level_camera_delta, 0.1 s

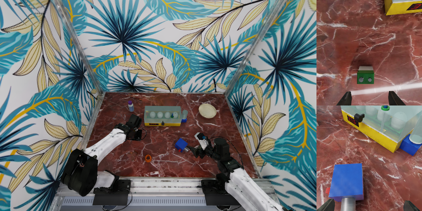R 231 788 329, -58 49 65, 74 -2 68, 83. L -138 805 385, 6 93 37, 99 -2 -10, 45. Camera 889, 1 78 62, 100 -1 0

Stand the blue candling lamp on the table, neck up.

R489509488496494497499 L494496493497498503499
